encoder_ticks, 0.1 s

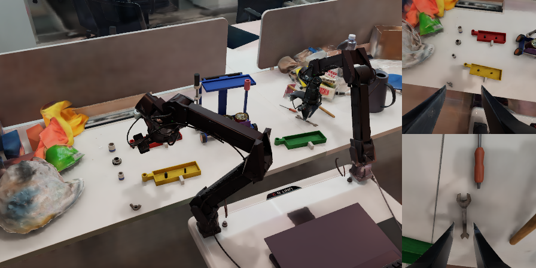R joints -6 114 84 -57 0 -26, 372 -351 23, -1 0 -100, 33 -94 0, 32. L joints 38 53 63 -67 17 23, 209 399 226, 57 9 -82, 17 -99 1, 62. Camera -663 619 930, 73 -32 -60, -40 -92 0
1977,3348,2998,1396,2045,1747,32,2477,2648,2763,1291,2240,2310,62

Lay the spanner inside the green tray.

1976,3356,2987,1418,2043,1746,33,2477,2648,2763,1291,2240,2310,62
